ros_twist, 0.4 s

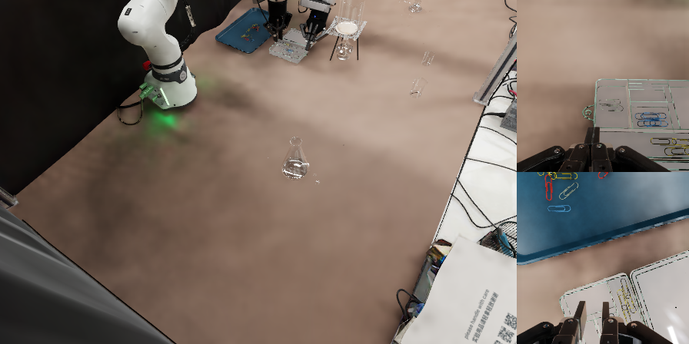R 176 -76 60, -1 1 -100, 34 94 0, 21. L 299 -40 27, 0 -64 -77, -100 0 0, 2. Camera 845 -1142 900, -36 44 -82, 83 55 -7

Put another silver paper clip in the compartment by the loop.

right_twist: {linear: {x: -0.268, y: 0.032, z: -0.019}, angular: {x: 0.00, y: 0.00, z: -0.91}}
right_gripper: {position: 0.020}
left_twist: {linear: {x: 0.000, y: 0.000, z: 0.000}, angular: {x: 0.00, y: 0.00, z: 0.00}}
left_gripper: {position: 0.000}
